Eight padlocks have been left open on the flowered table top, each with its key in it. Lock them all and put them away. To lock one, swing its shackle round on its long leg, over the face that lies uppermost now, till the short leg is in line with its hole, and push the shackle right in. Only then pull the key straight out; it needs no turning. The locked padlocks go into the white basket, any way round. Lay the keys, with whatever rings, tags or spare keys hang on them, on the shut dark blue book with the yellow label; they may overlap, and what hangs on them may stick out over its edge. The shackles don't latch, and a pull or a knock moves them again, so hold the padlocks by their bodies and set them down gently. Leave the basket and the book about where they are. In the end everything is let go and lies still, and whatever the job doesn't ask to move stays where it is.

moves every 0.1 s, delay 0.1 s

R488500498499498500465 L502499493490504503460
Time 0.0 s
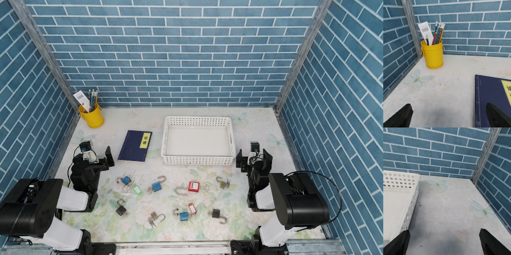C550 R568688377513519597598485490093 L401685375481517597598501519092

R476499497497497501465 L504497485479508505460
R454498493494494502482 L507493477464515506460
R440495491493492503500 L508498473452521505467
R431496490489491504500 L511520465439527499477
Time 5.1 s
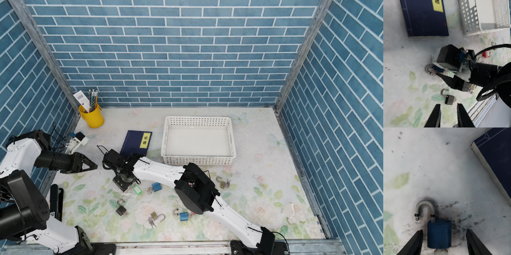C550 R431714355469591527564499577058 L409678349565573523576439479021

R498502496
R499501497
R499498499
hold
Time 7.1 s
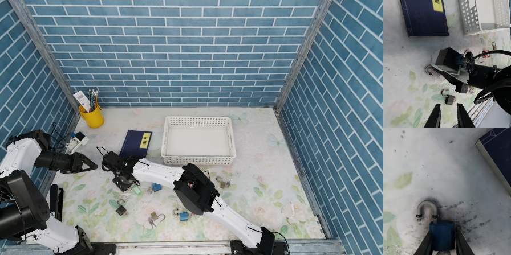C550 R430714353468591527564500577030 L409678349565573523576439479021

R501499500500500499471
R501487500
R501475500
R503457501501497506490 L510498497500500500491
R503442502501493513490 L520496494500500500491
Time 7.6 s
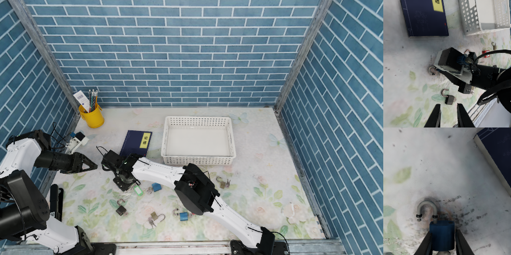C550 R432711353471592526564499577030 L409678349565573523576439479017

R523438499503488520490 L539492488500500500495
R532430499506483529490 L556490482
R546432502513478538490 L567489479
R545434506520473545490 L570488480498498498500
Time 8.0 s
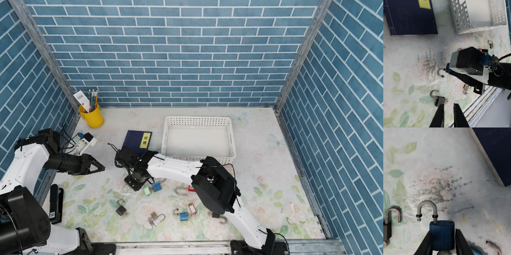C550 R452700347460589520556507583030 L425674344564573522576441475013

R543438504529469548490 L571489482497495498500
R540438502537466548490 L570490484497493499500
R538435500543466544490 L567492488497492499500
R538430498547467541490 L563493492498490499500
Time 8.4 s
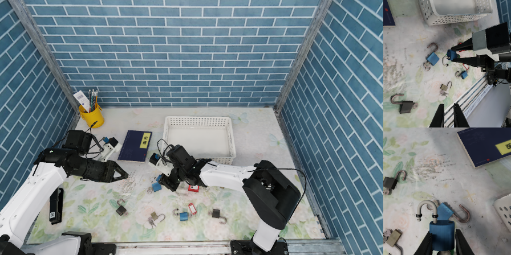C550 R474695346432570521538508592030 L446669335565573518575440472013

R529433498543472534490 L553503502498489499500
R522440496538476527490 L545511509499488500500
R504457497531480520490 L532517516500489500500
R493474498525483515490 L524521520501491500500
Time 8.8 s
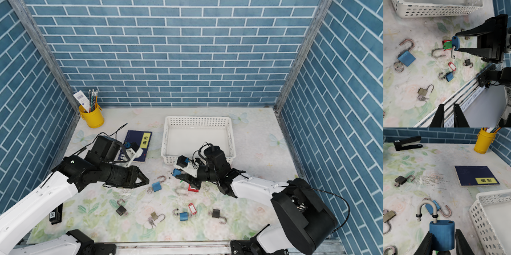C550 R489682347412541525520484597030 L465670331564575517576440477013

R489483498518487511490 L516518517502493499500
R491486499513490508490 L512512514503496499500
R493485499510493507490 L510507510504498499500
R494485499508494507490 L509505508504499499500
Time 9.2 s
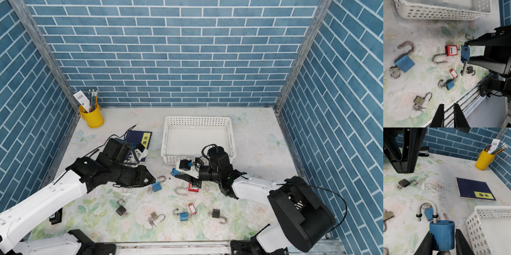C550 R487681347409534521513476596030 L468674334563575520578440481013

R495487500507495506490 L507505506503499499500
R496488499506495506490 L505506504
R497490500505496505490 L504506504
R498493501504498503490 L504506503
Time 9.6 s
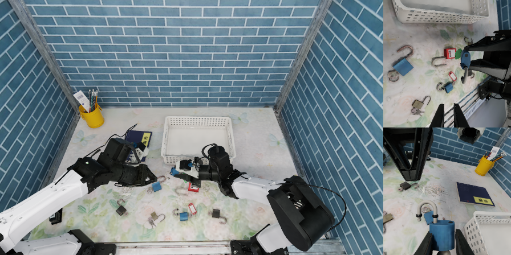C550 R486679347407531519511473596030 L468674335563574522577439481013

R499496501503499502490 L504506503
L503505502
L502503502
L502500502
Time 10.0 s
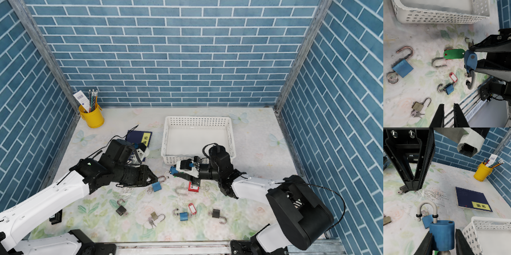C550 R485678347406528518510470595030 L469675335563574522577440481013

L501500501
hold
hold
hold
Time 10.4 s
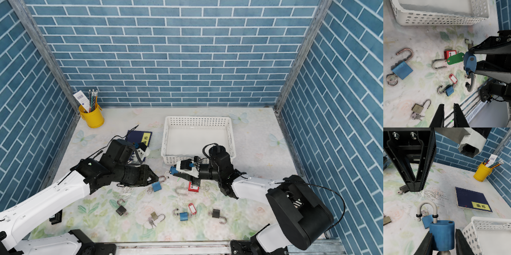C550 R485678347406527518510470595030 L470675336563574523577440480013

hold
hold
hold
hold
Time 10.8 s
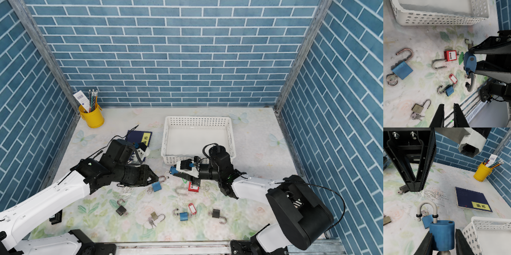C550 R485678347406527518510470595030 L470675336563574523577440480013

hold
hold
hold
hold
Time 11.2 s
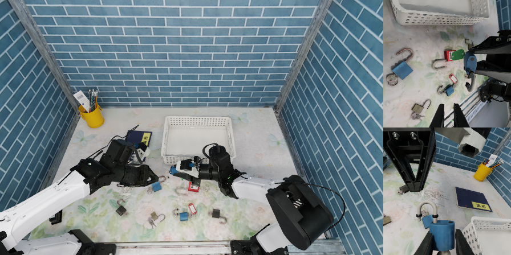C550 R485678347406527518510470595030 L470675336563574523577440480013

hold
hold
hold
hold
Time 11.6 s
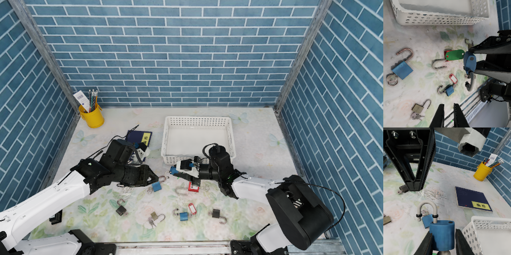C550 R485678347406528519510470595030 L470675336563574523577440480013

hold
hold
hold
hold
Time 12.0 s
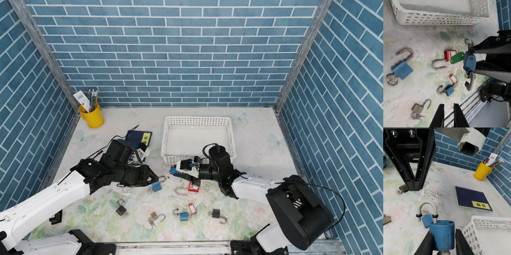C550 R485678347406528519510470595030 L470675336563574523577440480013

hold
hold
hold
hold
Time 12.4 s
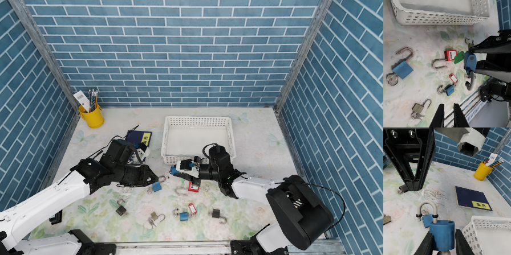C550 R485678347406528519510470595030 L469676336563574523577440480013

hold
hold
hold
hold
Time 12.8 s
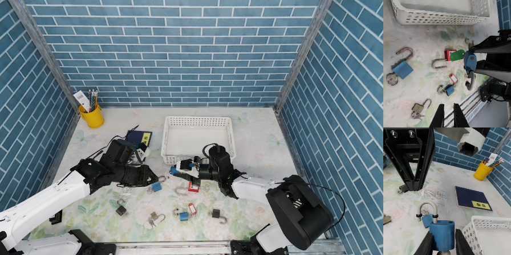C550 R485678347406528519510470595030 L469676336563574523577440480013

hold
hold
hold
hold
hold
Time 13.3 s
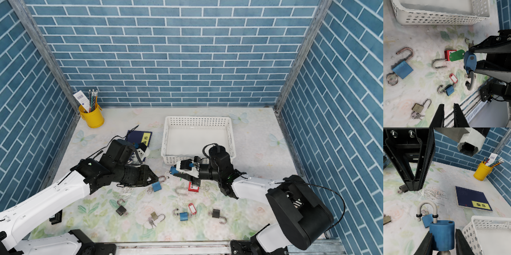C550 R485678347406528519510470595030 L469676336563574523577440480013

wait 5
L506501504512511504500
L513503508524522508500
L516508509532531511500
L516512511535535513500
L511511509532532512500
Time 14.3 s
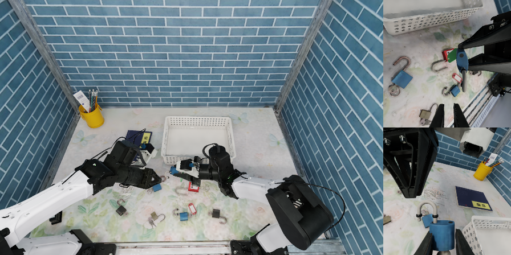C550 R485678347406528519510470595030 L472677336563574522574450456013

L508507507528528510500
L505502506520519506500
L503500506513511504500
L503500506508506502500
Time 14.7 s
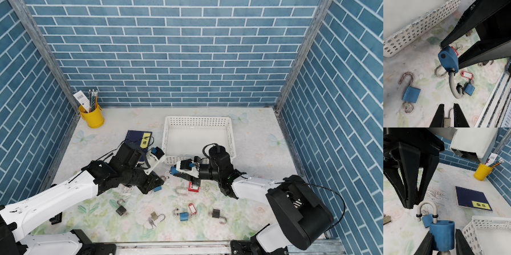C550 R485678347406528519510470595030 L474680336562575522562470428013

L503500506505503501500
L503500506504502501500
L503500506503501500500
L502499505
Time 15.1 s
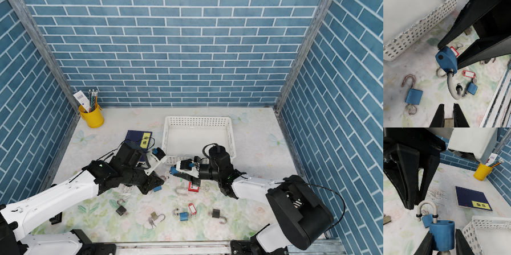C550 R485678347406528519510470595030 L474680336562575522561472426013

L502497504
L501498503
L501498502
hold
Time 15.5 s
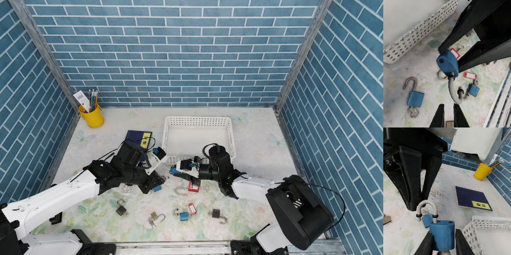C550 R485678347406528519510470595030 L475680337562575524560474425013

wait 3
L504494506502500497500
L509489511504500493500
L511486513506500492512
L512484512506501492512
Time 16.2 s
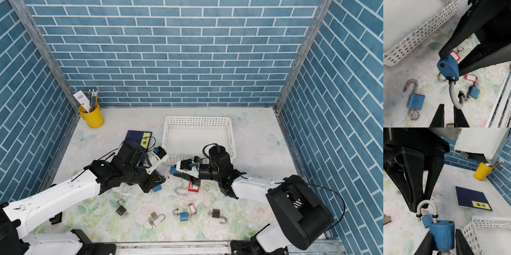C550 R485678347406528519510470595030 L476679339564573526560474424018

L511483511506501492507
L511482512507501492500
L511480512508501491500
L511479512508501491500
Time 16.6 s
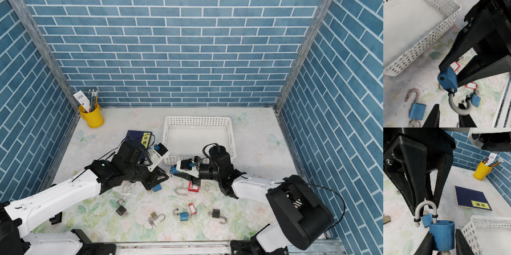C550 R486678347406528519511470595030 L479676342567568529558476422024

L510480511507501492500
L509481510507501492500
L505480507506501493500
L502478504505501493500
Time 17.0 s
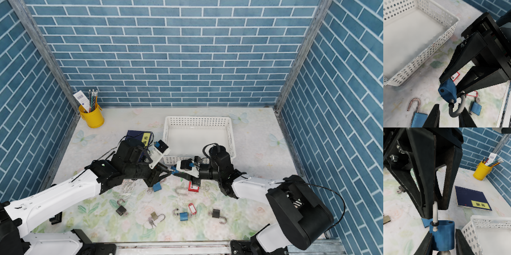C550 R486678347406528519511470595030 L481673344570563533557477421024

L498483500503501495481
L496486498502501497481
L494488497490491493491
L492490497478482488500
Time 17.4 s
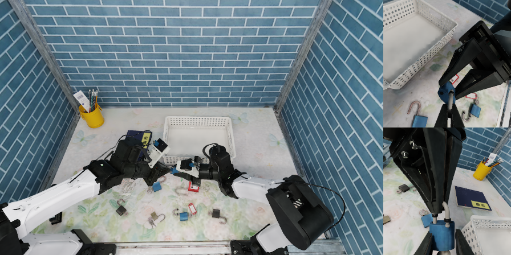C550 R486678347406528519510470595030 L481672344571562533557476421005

L491491499466472483500
L489492501458466479500
L491497503457464480505
L493502505457464482500
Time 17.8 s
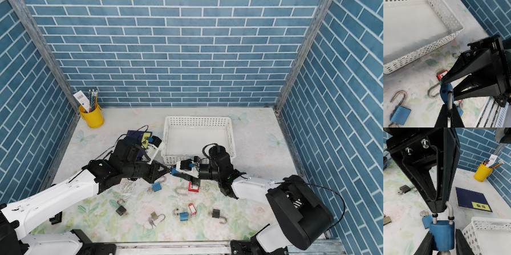C550 R485677347406527518510470595030 L480672344572561532568445451005

R501502501 L499504507471473488500
R501502501 L505504510483482492500
L508506509492490496500
R500497501 L510508509495493498500
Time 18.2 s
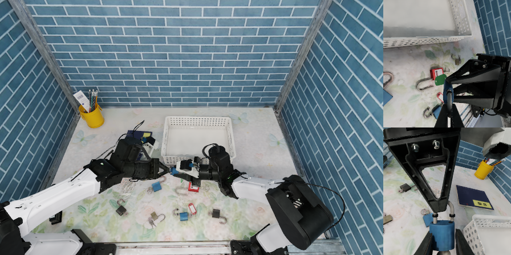C550 R486679347406530519510473596030 L480674344571563531570432477005

R498494500 L507506508496493498500
R498494500503500501490 L504505506496494499500
R498493501503499502490 L496497502496495498526
R498492501504499502490 L489491498496496498526
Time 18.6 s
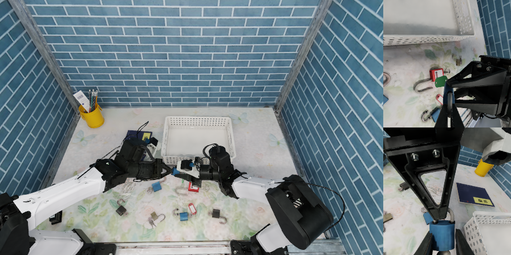C550 R486680347407530519511473596030 L482676345571564530570432479009

R498493500503499502490 L488483497499498498516
R498496499 L487476496
R499498498488505500490 L488475495502501499500
R499500498476510500490 L489479493
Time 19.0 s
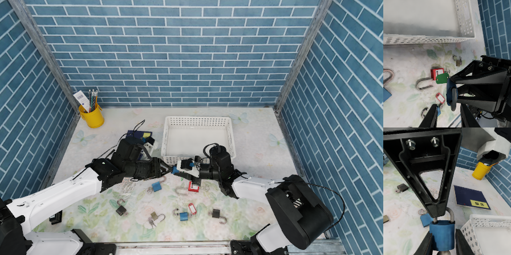C550 R486678348406528520512471595030 L479672345571563532570431482030

R499500498456521500490 L489491492501503502491
R500500501441531500490 L489499493501503503491
R501501503432540500490 L490498492501503503494
R504505504428546500490 L489493490502504502500
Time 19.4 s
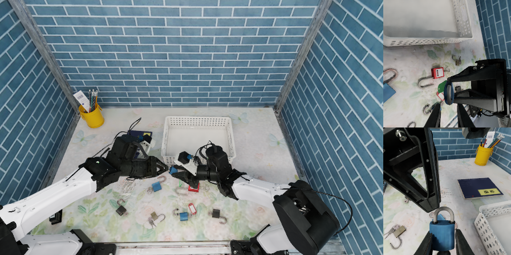C550 R484676346410536524530512594030 L477671344570564532571433480021

R508511504428552501490 L490491487502504502500
R510514503429556501490 L490490486502504502500
R512513503434560502490 L495494486502504502500
R513510504438563503490 L499498488501504502500
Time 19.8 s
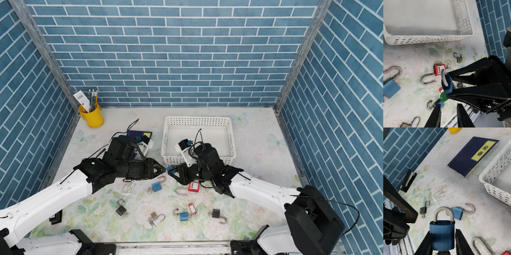C550 R483677345423555533564561547030 L475669341569565532572435476021

R514509504445566505490 L504501492501503501500
R514511504449568505490 L506505496501503502500
R515514504455569506490 L504505498
R517515505460570506490 L502504500
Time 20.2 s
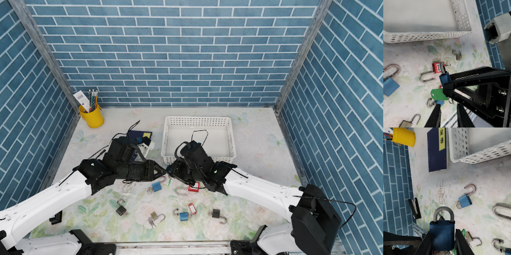C550 R482676344440569541565571474030 L476670340569566530573436474021

R517511505470563506490
R515506505479555505490 L501499499
R515505506488539502490 L502499498
R516506506493525499490 L502499498
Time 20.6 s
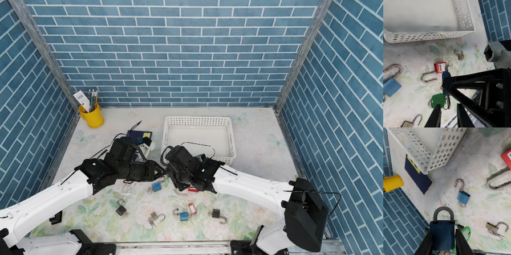C550 R482677344455577546539563433030 L476671340568567531573437474021

R516506505497516497490 L502499498
R513505504498510496490
R511504504499508495490
R510504503499506495490
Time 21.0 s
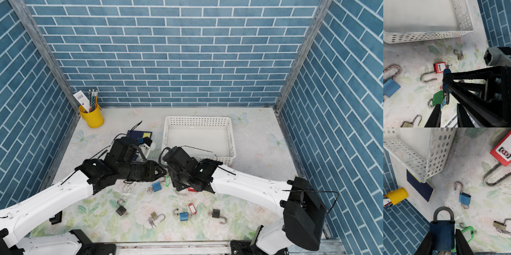C550 R484678345461578549528561426030 L476670340568566530573437473021

R508503503500504495490
R506503502500503497490
R503502501
hold
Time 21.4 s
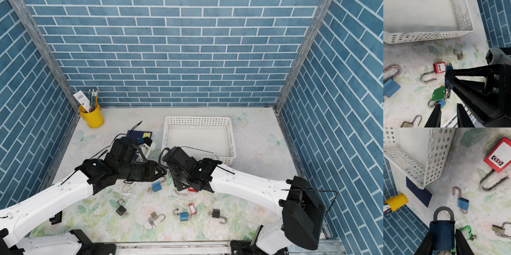C550 R486679345465579550527560424030 L476670340568566530573437473021

hold
hold
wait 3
L506506500500502495500
L513513500500504491500
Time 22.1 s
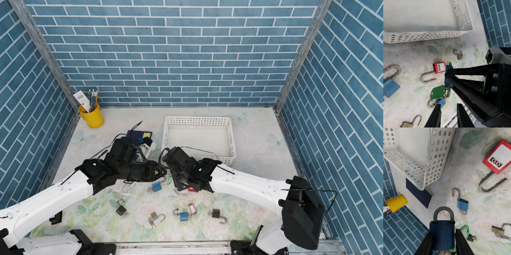C550 R486679345466579550527559424030 L477670340569565530572436473021

L512518502499502494500
L509516505499499498500
L509510507
L508508506
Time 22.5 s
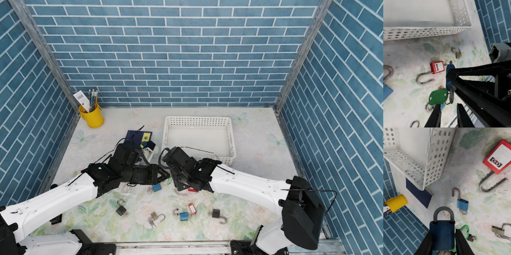C550 R486679345466579550527559424030 L479675340573563527569433471021

L506505507499498500493
L505501509500498500493
L504499508501498500482
R498499500 L504496507501498499485
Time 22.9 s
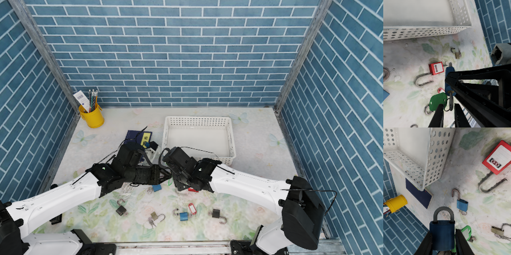C550 R487679346467580551528559424030 L481677340573563527569433470010

R498499500 L503495508501498499491
R498498499 L503495509501498499492
R498498499 L503495509501498499492
R498499499 L503495509501498499492
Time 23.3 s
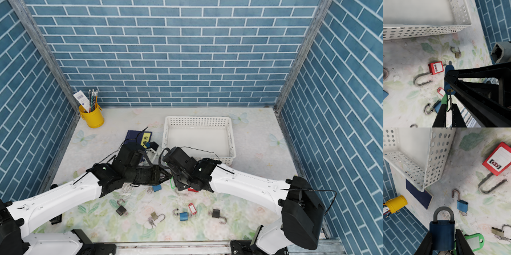C550 R487679346467580551528559424030 L481677340573563526568433470008

R497498499 L497499502499497500492
R497499498 L491503494496497501492
R497499498 L486501489497498501492
R497499498 L481499485497500502492
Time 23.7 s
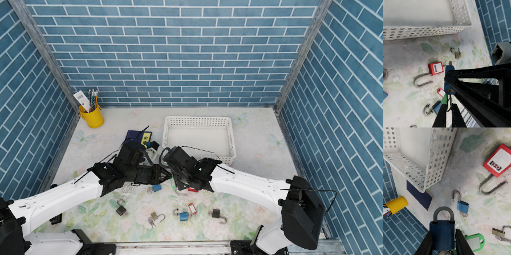C550 R487679346467580551527559424030 L481677340573564526569433471008

R498499499 L483490487500500500492
R503500501 L487483490503500498492
R507502501500502497490 L489486490503501498492
R508504500500502496490 L491489491503502498492
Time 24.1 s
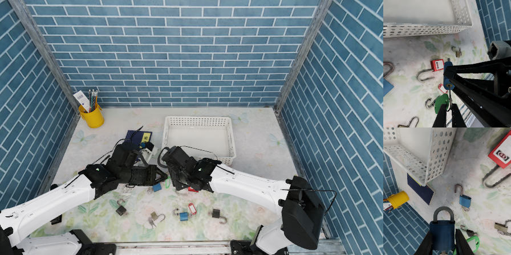C550 R484677345462578550527561425030 L477674338572564528570434473008

R508505500500502496490 L494492493502502498492
R508505500499502496490 L495495494
R506503500500501497490 L495500495
R504502501 L495503496
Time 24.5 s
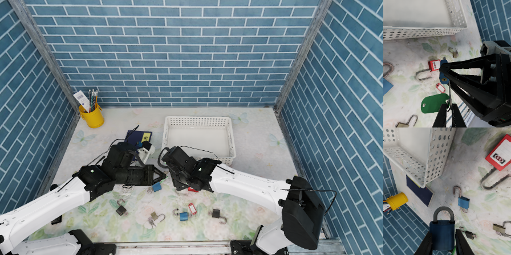C550 R486678345465579550528559424030 L477671337573562529568433471008

L495503496
L495503496
L496503496
L497504495
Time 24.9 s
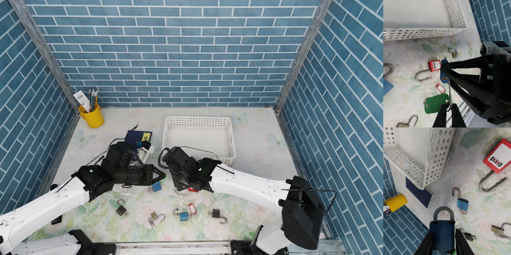C550 R486678345466580550528559425030 L476670337574561529567433470008

L497506496
L498506497
L498504498
hold
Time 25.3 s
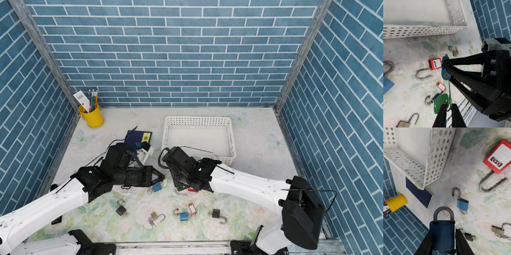C550 R486678345466580550528559425030 L476671336573562528568433470008

hold
hold
hold
hold
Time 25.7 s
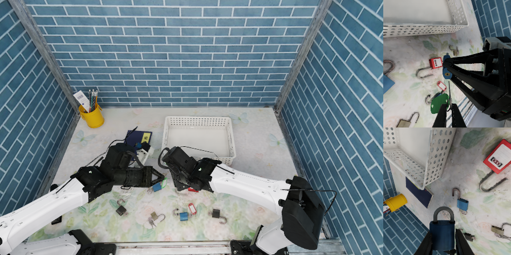C550 R486678345466580550528560425030 L476672336573562528568433470008

hold
hold
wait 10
R500503510501498496490 L495501511500499501492
R501504521502495493490 L489503522500497502493
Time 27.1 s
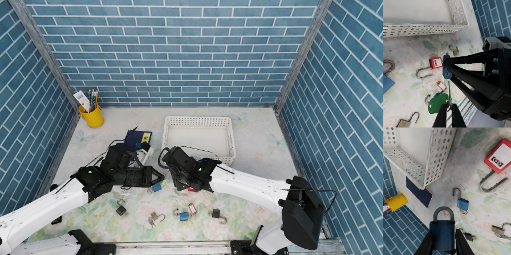C550 R486679345466579550529560425030 L475672336573562528568433471008

R502507543504487482490 L478508543500494504493
R501505561506480474490 L472510557500492505492
R500504571505469465490 L467508569501491506492
R502508570503462459490 L465507571502490507493
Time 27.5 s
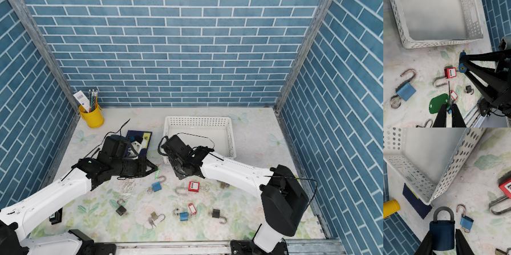C550 R486682360476583551545556431030 L466676350567566535574436480008

R506512566498457455490 L464508571502490508493
R510515562495456454490 L461511571501489509493
R514525550492459458490 L456515570499488510493
R517534538490463461490 L452518570499486512493
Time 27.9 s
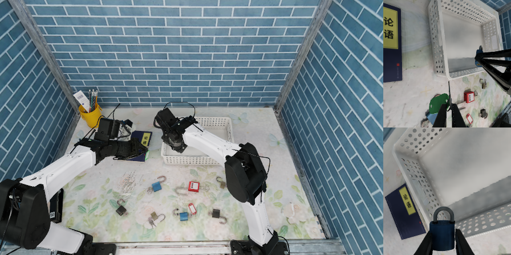C550 R484686389492588546587529460030 L451680376555571544581441493008

R518545518489471468490 L453523569498486512493
R515549507490477475490 L456528568497487511493
R513547497492485484490 L470537560497489510493
R508541497495492491490 L483544552496490509493
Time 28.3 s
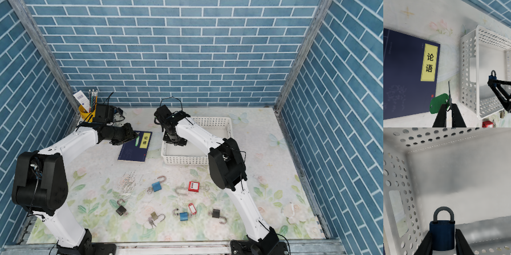C550 R487700395504592538598503482030 L437687397542576549586449507008

R506535499498496495490 L499545538497493507493
R504533502 L507540533499494505493
R503527503 L510529526501495503493
R503523503 L512519523503497502493
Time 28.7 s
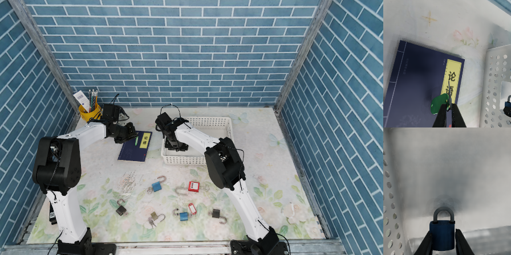C550 R487709394505593536599500487030 L436701405535581547588454514008

R503516503500501499514 L507512518503497502519
R504511502500502498513 L503511513501497502519
R505509501499502498512 L502508510500497502515
R506510500498502498500 L503506509
